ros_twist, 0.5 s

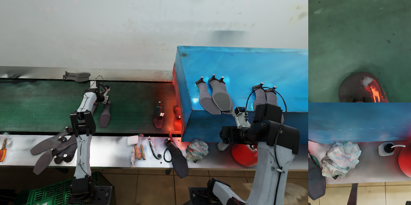R 187 -356 314, 47 -1 -88, -3 -100 0, 92. L 629 373 35, 50 -11 -86, -28 -96 -4, 13. Camera -109 2 856, 67 -1 -75, 0 -100 2

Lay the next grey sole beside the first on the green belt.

right_twist: {linear: {x: 0.000, y: 0.000, z: 0.000}, angular: {x: 0.00, y: 0.00, z: 0.00}}
right_gripper: {position: 0.092}
left_twist: {linear: {x: -0.001, y: 0.000, z: -0.001}, angular: {x: 0.01, y: 0.01, z: -0.01}}
left_gripper: {position: 0.000}
